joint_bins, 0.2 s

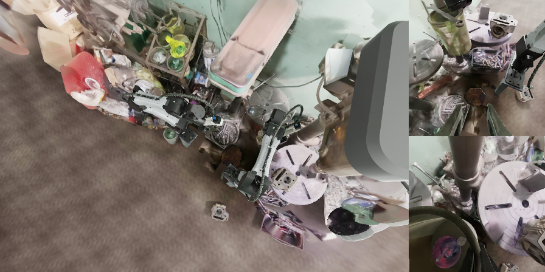R joints 17 76 69 -64 33 43, 292 -243 666, 42 -44 -79, -56 -81 16, 8. L joints -69 32 46 -46 -4 -3, 92 34 708, 37 -76 -54, -90 -44 0, 30. Camera -171 -114 1680, 19 17 -97, 67 -74 0

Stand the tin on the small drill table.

132 147 141 146 112 101 0 128 128 128 128 128 128 81
